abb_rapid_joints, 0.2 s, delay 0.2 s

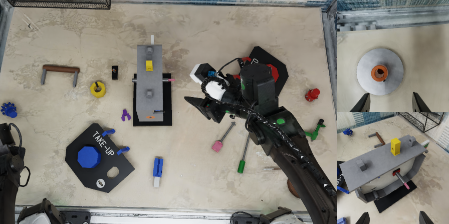R joints 22 77 63 -22 -31 -23, 329 -77 254, 44 73 -52, 86 -50 3, 57. L joints 24 57 29 -42 -23 -56, 155 446 74, 12 48 -87, 99 -11 7, 45. Camera 33 -11 1002, 30 0 -95, 3 -100 1
T_ROB_R: MoveAbsJ [21.7,76.9,63.0,-22.3,-30.7,-22.7], vmax, fine, tool0;
T_ROB_R: g_MoveTo 57.1;
T_ROB_L: MoveAbsJ [24.1,57.1,29.2,-42.3,-23.1,-56.3], vmax, fine, tool0;
T_ROB_L: g_MoveTo 44.7;

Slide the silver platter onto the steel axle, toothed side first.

T_ROB_R: g_MoveTo 58.1;
T_ROB_L: MoveAbsJ [25.2,58.0,28.3,-43.2,-26.4,-55.1], vmax, fine, tool0;
T_ROB_L: g_MoveTo 44.5;
